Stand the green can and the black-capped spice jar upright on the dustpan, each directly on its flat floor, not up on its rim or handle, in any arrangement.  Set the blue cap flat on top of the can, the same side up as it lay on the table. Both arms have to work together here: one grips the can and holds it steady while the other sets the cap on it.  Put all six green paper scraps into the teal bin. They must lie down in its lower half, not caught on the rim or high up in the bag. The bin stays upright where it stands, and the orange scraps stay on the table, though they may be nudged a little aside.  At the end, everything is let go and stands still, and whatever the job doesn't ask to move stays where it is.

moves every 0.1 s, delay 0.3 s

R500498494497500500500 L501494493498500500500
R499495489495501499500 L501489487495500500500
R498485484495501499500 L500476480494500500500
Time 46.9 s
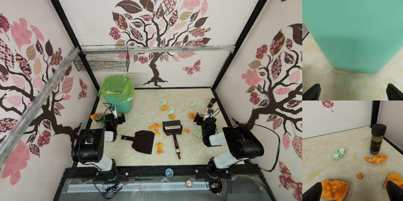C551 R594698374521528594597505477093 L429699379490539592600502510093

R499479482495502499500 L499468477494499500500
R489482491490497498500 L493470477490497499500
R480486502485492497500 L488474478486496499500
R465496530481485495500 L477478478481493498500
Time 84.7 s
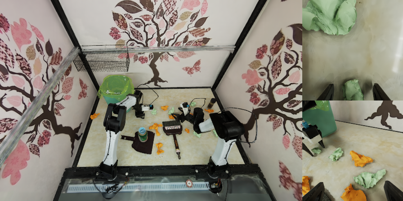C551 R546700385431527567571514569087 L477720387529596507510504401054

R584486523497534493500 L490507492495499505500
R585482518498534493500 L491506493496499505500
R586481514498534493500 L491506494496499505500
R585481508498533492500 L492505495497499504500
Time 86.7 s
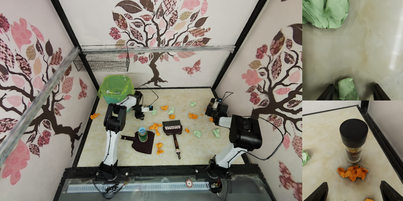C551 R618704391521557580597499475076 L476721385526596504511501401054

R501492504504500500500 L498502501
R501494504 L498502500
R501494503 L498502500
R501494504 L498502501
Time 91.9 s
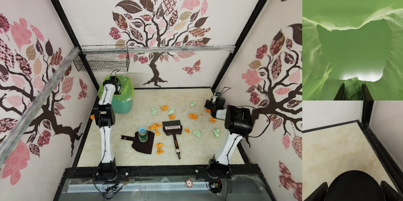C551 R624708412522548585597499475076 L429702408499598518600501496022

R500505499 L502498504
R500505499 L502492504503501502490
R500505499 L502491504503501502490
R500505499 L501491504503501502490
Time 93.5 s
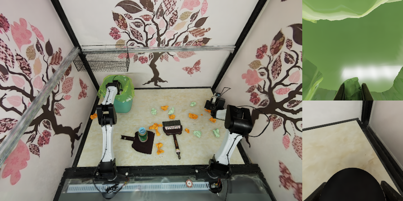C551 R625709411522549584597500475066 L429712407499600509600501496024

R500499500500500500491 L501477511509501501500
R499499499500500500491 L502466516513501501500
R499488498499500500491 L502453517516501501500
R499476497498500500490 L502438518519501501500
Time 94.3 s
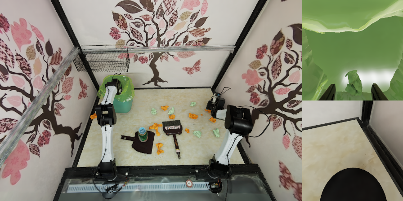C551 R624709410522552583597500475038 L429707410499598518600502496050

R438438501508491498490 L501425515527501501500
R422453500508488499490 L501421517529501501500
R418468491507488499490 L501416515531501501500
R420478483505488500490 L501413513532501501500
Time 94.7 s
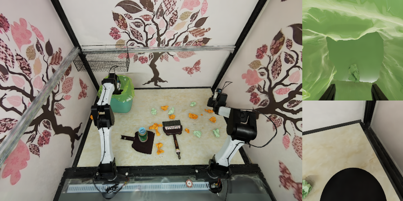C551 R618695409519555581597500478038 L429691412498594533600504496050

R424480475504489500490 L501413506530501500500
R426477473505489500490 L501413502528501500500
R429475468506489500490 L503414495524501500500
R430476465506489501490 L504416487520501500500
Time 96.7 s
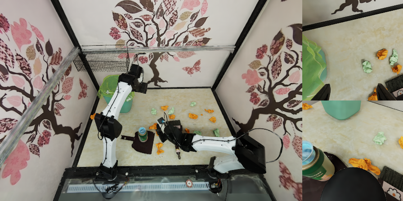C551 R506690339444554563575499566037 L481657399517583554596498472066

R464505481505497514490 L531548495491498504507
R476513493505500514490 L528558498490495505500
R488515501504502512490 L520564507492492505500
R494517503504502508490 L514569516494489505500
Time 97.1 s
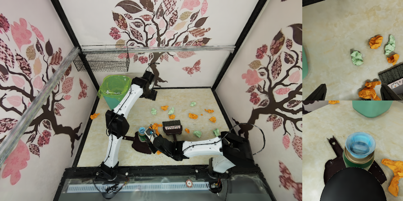C551 R489694324435553554564500577037 L495672394515591539595498469077

R495509502503502507490 L510562522499491502500
R496503502503502507490 L510551527505493499500
R497496502503502506490 L511538526509497497500
R499495501503502503490 L511535524509499496500
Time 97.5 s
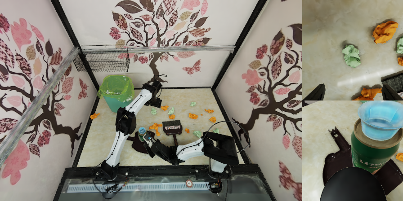C551 R487708322434552554563500578037 L500701393504597523597501476080

R502497501502502501490 L508531519507500497500
R503500500502502499490 L505528514505500499500
R503500500 L502520507503500500500
R503499500 L499515502501500501500
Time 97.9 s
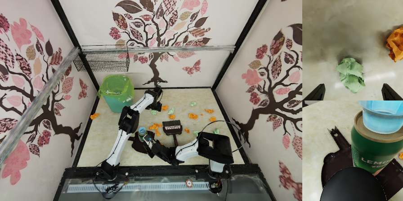C551 R486709322432550554563501577037 L501713396505597524597501478080

R503499500 L499508502
R503499500 L500503504
R503499500 L501502505
R503499500 L501502505
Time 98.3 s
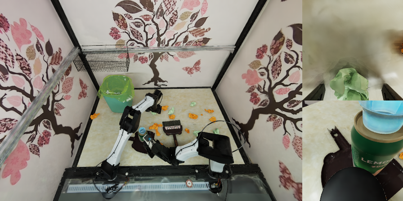C551 R486709322433550554563501577037 L501721396504597523597501478080

R503499500 L501502505
R502499499 L501502505
L501502505
L501502504
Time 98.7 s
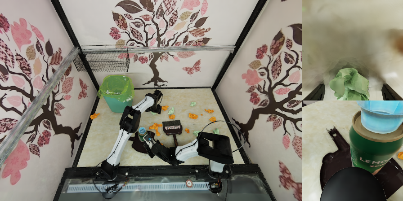C551 R487709323433550556564500577037 L501721396504597523597501478080

L500502502
hold
hold
hold
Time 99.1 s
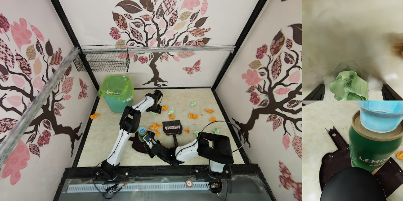C551 R487709323434550556565500576037 L501721397504597524597501478080

L499502499
L499502499
L499502499
L499502499
L499502499
L499502499
R499499500500499500522 L499504499499500501460
R499499500500499500522 L499507499499500501460
R499498500500500501515 L500507498499500501460
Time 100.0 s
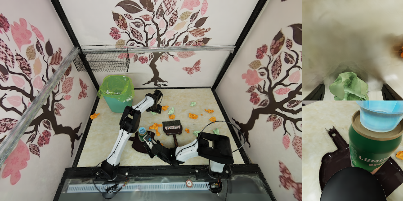C551 R487709323434549557565499576037 L502721398504597525598501478080

R499498500 L499507498499500501460
R509492493499501500500 L499505497498500501467
R519487486499502499500 L498503496498500501467
R533480479499503497500 L500486499502502498467
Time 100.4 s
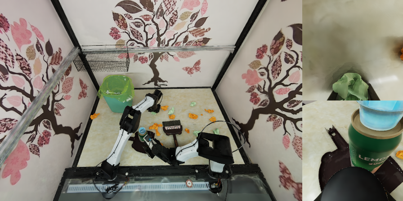C551 R488709322434550557565499576057 L502721398504596526598502478034

R543479476499504495500 L502468501506505496490
R556490497496508489500 L501443498509508494490
R565502518493511483500 L500418495512511493490
R566510542490516480506 L498394497516511491490
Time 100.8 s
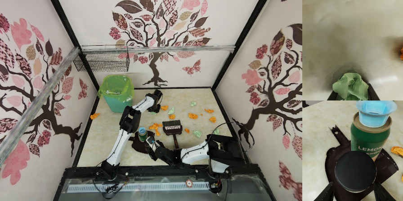C551 R495702316434549556564499576057 L502721398505596527597501477034

R565514553487519479506 L495380500519511490490
R556517557484520481505 L485381504520508490490
R545511560482520484500 L476390505518505491490
R535506564482520488500 L466401506517502493490
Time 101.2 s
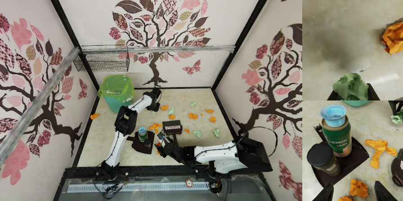C551 R511698324446557562574496567061 L501705395510594533595500470034

R532508565481519489500 L462403508517499493490
R534510563480518491505 L457400510519498493490
R536510562480517493505 L454395511521496493490
R539509559480517495505 L447400510521495495490
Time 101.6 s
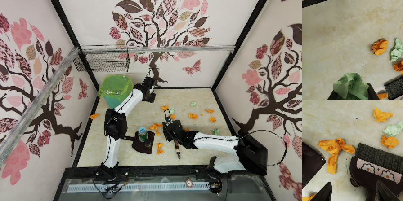C551 R526698347473571565589494544064 L493678399517586547595499468034

R542510557479516496500 L442407508519495497490
R547510552479515498500 L433422505516494499490
R551511549479515499500 L427434504514493501490
R555511543478515500500 L422450499511493502490
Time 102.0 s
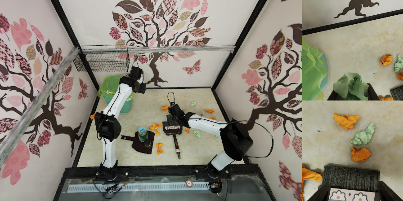C551 R538698371491581558597494522070 L476656405515577562597499476034

R557512540478515501500 L422458496510493503490
R560512534478515503506 L428472499510494504490
R563513528478514504506 L435482504510494504490
R565513521478514505505 L461507511506497503490
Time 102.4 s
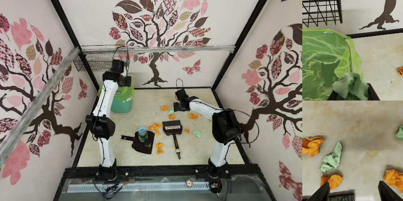C551 R554698392502588547600496502071 L450646410505573568599503490034

R564513517478513506500 L483525519503500502490
R553524516483510506500 L499541514494502501490
R542534517489508506500 L505553508486503500490
R522547514494503505500 L506560503480503500490
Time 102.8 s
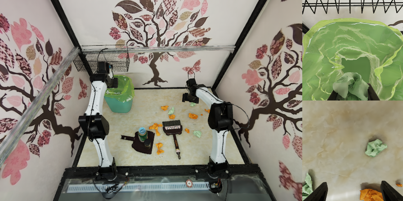C551 R575698409507593535598499483077 L428652410495575566600506500034

R507551516499500503500 L506560496476503500490
R499546511500499503500 L506548494478503500490
R498542505498499502500 L505541492480503500490
R498536500496499502500 L504538491483502500490
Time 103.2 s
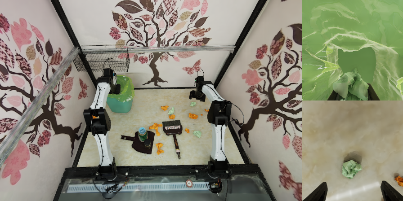C551 R590705417508595529596501472078 L428675412496587550600505499034

R498532497495499502500 L503538490484502500490
R498526492494499502500 L503538489485502500490
R498522490493499502500 L504537489486502500490
R498520488493499502500 L504528491489502500490
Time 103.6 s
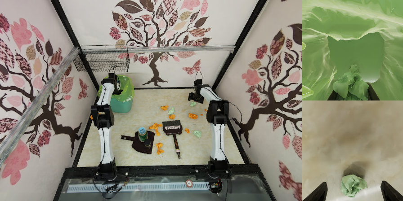C551 R590714419508595531596501472078 L428694411497596529600504497034

R498519487492499502500 L504518493492502500490
R498519487492499502500 L504503498497502500490
R498516489493499502500 L504493502
R498516489493499502500 L504488503502502500535
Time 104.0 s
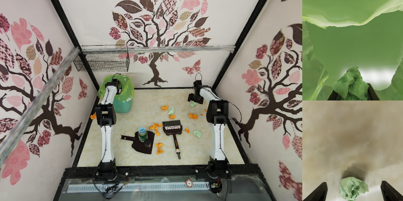C551 R590716419508595530596501472078 L428710408498599513600503497034

R498516489493499502500 L504489502501502500535
R498516489493499502500 L504490500501502499529
R498516489493499502500 L503490500
R498516490494499502500 L504474507507502500500
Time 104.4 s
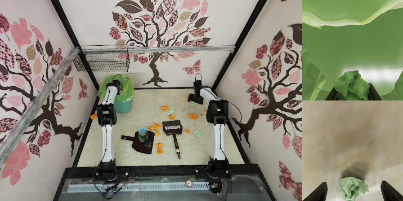C551 R590716419508595530596501472078 L428712408498599511600503497066

R499512492495499502500 L504458514514502500500
R500506495497499501500 L504435519521502500500
R500502498 L504410522527502500500
R501501499 L504389525534502500500
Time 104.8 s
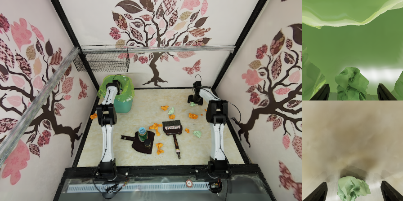C551 R590719417507596526596501472078 L428712409498599512600503496067

L504383524537502500500
L504388516537502500500
L503393512537502500500
L503397504534502499500
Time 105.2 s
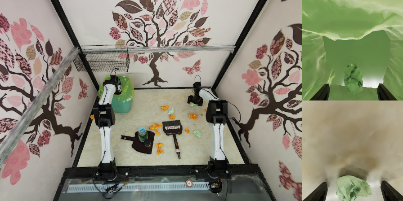C551 R590720416506597525596501473078 L428695413496595531600505497067

L503394499533502499500
L504400490526502499495
L504408481520502499495
L503419482516502499495
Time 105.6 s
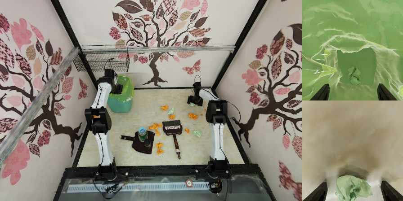C551 R590720416506597524596501473078 L429671414496583555600507498067

L503425483515502499500
L502438486513501500500
L502449487512501500500
L501458490510501500500
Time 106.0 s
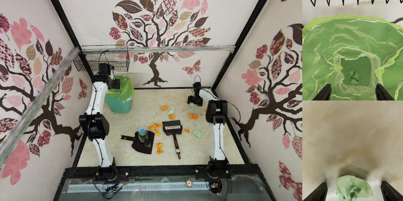C551 R589720416506597524596501473078 L429652411496574567600507498062

L501463493509501500500
L501473497507501499500
L501481500505501499500
L501480500505501499500
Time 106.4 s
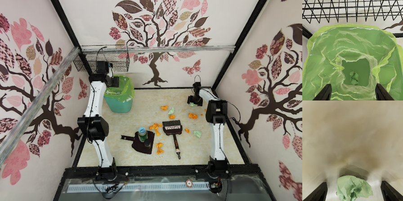C551 R589720416506597524596501473078 L430647409496572570600507498061

L501480500505501499500
L500480500506501499500
L500480501506501500500
L501480501506501500500
L500480501506501499500
L501480501506501499500
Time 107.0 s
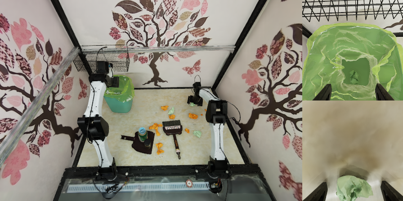C551 R589720416506597524596501473078 L430647409496572569600507498061

L501480501506501499500
L500480501506501500500
L500480501506501500500
L500480501506501499500
L501480501506501499500
L501480501506501499500
L508472497506503499500
L515465492506504499500
L538463495507509499500
L560466500508513498500
L580476503508517498500
L586484505507518498500
L583493506506517497500
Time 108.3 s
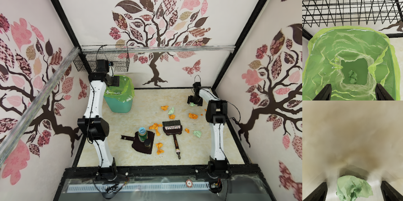C551 R589720416506597524596501473078 L437642408500570571599507493061

L581496508507515497500
L579499507507514496500
L579501506507514496500
L577507504506514496500
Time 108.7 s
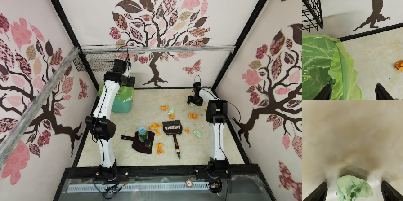C551 R589720416506597524596501473078 L462645408513572569597506475061

L576513503505513496500
L576514499504513497505
L577514496504512496505
L577513492504512497505
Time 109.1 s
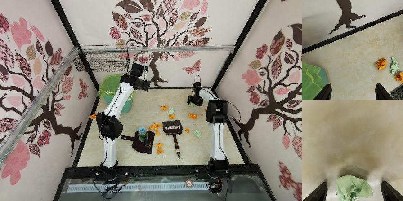C551 R589720416506597524596501473078 L488652407525572565591505459061

L576508490505512496500
L574508490506511495500
L572511490506510494500
L564520495506508493500
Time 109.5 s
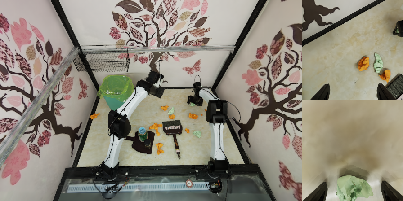C551 R589720416506597524596501473078 L512667403533576556584504445066

L559528499506506493500
L542539509506502493500
L528550515505499494500
L518553519504498495500
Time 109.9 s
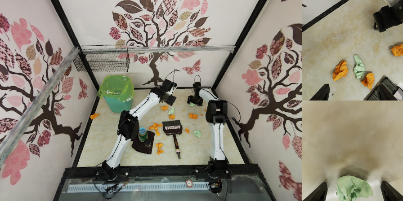C551 R589720416506597524596501473078 L533680396539577550576503435067

L515549520504498495500
L516535521505499494500
L517526521506499494500
L516515519506500494500
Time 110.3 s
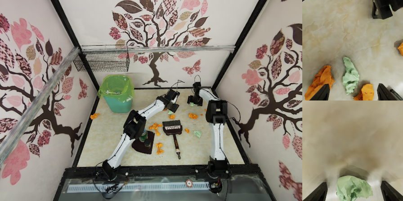C551 R589720416506597524596501473078 L540703396539579547575502434067

L514507517506500494500
L512499514505500495500
L507502509503500498500
L505501506
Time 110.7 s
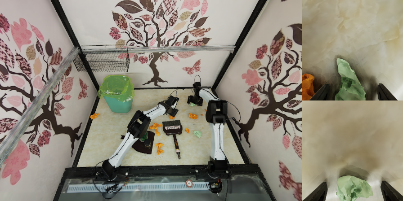C551 R589720416506597524596501473078 L541720399538580546576502435067

L503501504
L502501504
L503501503
L502501503
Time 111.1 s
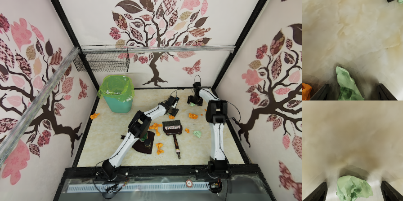C551 R589720416506597524596501473078 L543721400539578548576502435067

L502501503
L502501503
L502501503
L502501503
L502501503
L502501503
L502501503
L502501503
L501501502
L501501501
L501501501
L501501501
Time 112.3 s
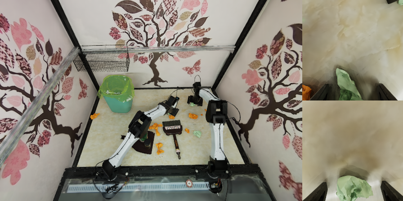C551 R589720416506597524596501473078 L543721401540578549576502435067

L501501501
L501501501
hold
hold
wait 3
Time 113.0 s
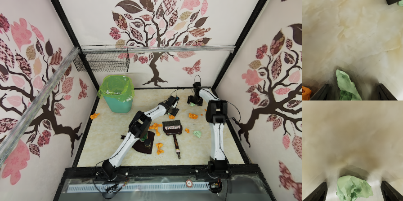C551 R589720416506597524596501473078 L544721401540578549576502435067

L499504499499500501460
L499506499499500501460
L499507499499500501460
L499507498498501501472
